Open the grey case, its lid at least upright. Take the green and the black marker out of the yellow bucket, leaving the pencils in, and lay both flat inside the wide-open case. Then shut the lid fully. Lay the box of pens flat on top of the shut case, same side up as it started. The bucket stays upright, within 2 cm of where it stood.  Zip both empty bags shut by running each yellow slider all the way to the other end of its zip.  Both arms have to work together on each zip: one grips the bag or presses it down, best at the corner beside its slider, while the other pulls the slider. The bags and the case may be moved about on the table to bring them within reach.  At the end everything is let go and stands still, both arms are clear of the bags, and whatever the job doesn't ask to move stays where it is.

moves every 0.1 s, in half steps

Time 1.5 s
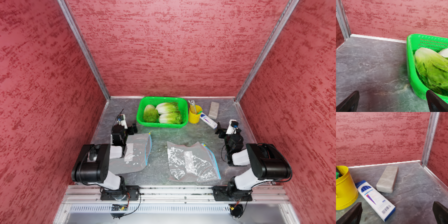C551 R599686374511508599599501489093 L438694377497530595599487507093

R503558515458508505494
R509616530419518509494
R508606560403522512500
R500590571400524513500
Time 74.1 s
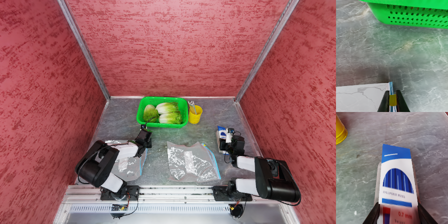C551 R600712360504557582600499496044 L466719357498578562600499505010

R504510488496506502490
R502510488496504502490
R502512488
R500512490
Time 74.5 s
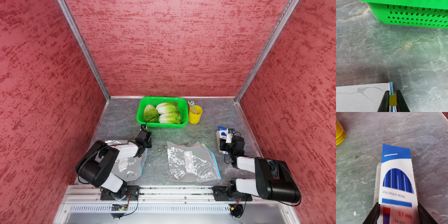C551 R600712359505556582600499494044 L466719357498578562600499505010

R499512492494500501490
R499512492494500501490
R499512492494500501516 L500500500500500500514
R499512492494500501516 L500500500500500500514
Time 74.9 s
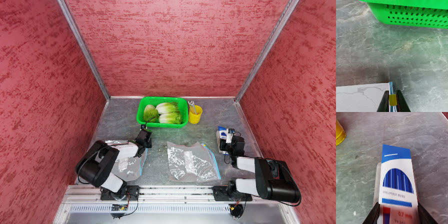C551 R600712359505557582600500494051 L466719357498578562600499505017

R499510492494500501515 L500500500500500500512
R504508495
R504508495
R502506497
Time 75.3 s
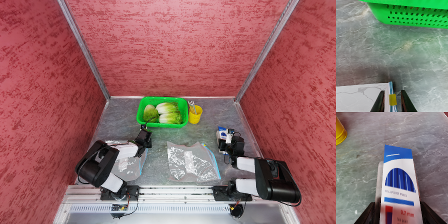C551 R600712359504557582600500495059 L466719357498578562600499505023

R499510469476500501500 L490486474489498504500
R497514439458500505500 L480472448478496508500
R479496430443494508500 L498442442475496503500
R461478436436488510500 L515422446475494496500
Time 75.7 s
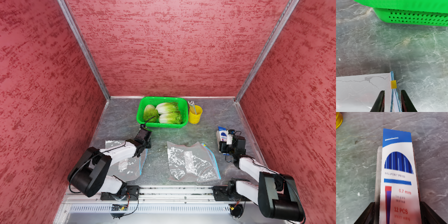C551 R599713352504571570600501494059 L467711353498581559600499504023

R441462456433480513500 L553414453473494486500
R426448471439476515500 L580414451469494478500
R416454484442474518500 L614436453467496471500
R409462492444472522500 L634458453463498466500
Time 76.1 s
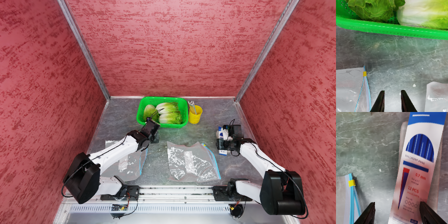C551 R589708347493592540600506503059 L485693351512583554599485501023

R405486501446472523500 L642494450458500466500
R401502508450474524500 L644512448456500468500
R406516515460476522500 L647512451458502466500
R416520522469480519500 L653506455462502465500
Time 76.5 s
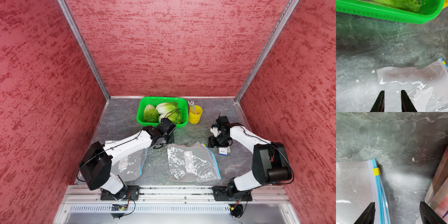C551 R577713346484598506598516512059 L510692345530588537595468499023

R443504534490486515500 L652514463465504464500
R462490544508492512500 L651526467468504467500
R477478545517496511500 L610550475473504479500
R480476545520496511500 L572566480480502489500
